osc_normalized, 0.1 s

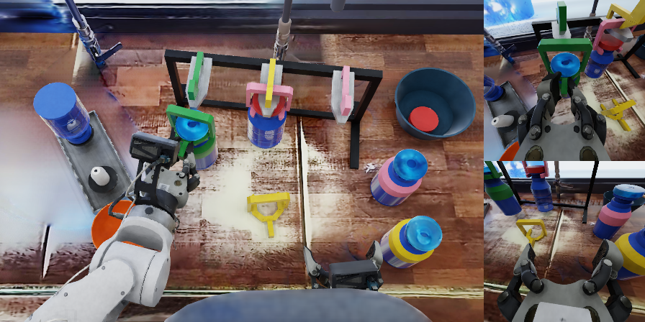R 343 -152 87, 98 9 -16, 9 -100 0, 114. L 498 121 154, 93 -24 -27, -25 -97 0, 10. Camera 166 20 893, 38 0 -92, 0 -100 0

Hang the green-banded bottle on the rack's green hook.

[0.000, 0.000, 0.000, 0.000, 0.000, 0.000, -0.92, 0.021, -0.002, 0.004, 0.004, 0.013, -0.012, 1.00]
